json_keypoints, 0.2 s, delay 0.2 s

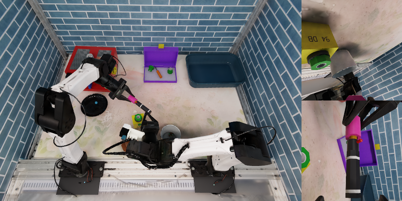R 181 6 174, 95 15 -25, 28 -22 93, 54. L 299 80 159, -20 -70 -69, 70 -59 41, 25. Camera -118 -8 833, 51 -1 -86, -1 -100 1
{"right": {"points": [66.0, -13.0, 204.9, 170.1, 13.5, 139.9, 191.0, -2.4, 208.7]}, "left": {"points": [323.2, 164.2, 241.8, 315.2, 66.7, 168.7, 283.6, 93.6, 150.3]}}

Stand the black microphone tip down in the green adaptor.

{"right": {"points": [96.3, -12.2, 198.0, 199.5, 16.5, 132.6, 221.3, -1.3, 201.1]}, "left": {"points": [323.2, 164.2, 241.8, 306.4, 74.2, 163.5, 292.5, 86.1, 155.4]}}
